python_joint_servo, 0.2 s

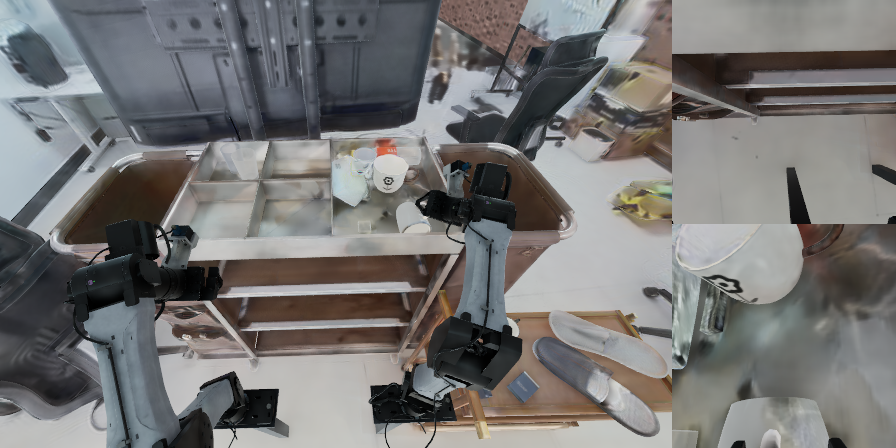R joints -22 88 98 -56 -36 4, 398 -283 454, 75 33 -57, 4 -89 -46, 38. L joints 21 63 91 -91 10 19, 197 271 425, 48 -1 -88, -2 -100 0, 94. Camera -107 -41 958, 66 0 -75, -2 -100 -2
right.servo_j([-0.383, 1.532, 1.710, -0.969, -0.624, 0.062])
right.gripper.move(0.038)
left.servo_j([0.360, 1.097, 1.585, -1.585, 0.182, 0.333])
left.gripper.move(0.094)

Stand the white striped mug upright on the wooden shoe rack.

right.servo_j([-0.381, 1.515, 1.702, -0.958, -0.622, 0.062])
right.gripper.move(0.000)
